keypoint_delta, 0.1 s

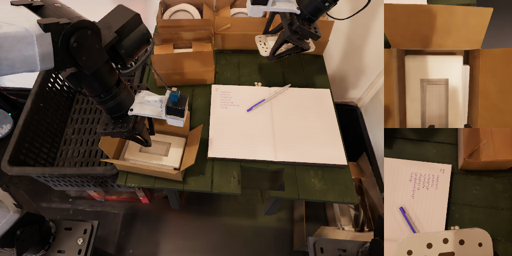R 152 402 451, -51 86 0, -2 -2 100, 66. L -102 447 256, 32 94 -13, -20 -7 -98, 24. Camera 550, -3 85 52, 100 4 0

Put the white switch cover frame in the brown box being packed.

R500500500500500506500500494 L492466502494501492493504502
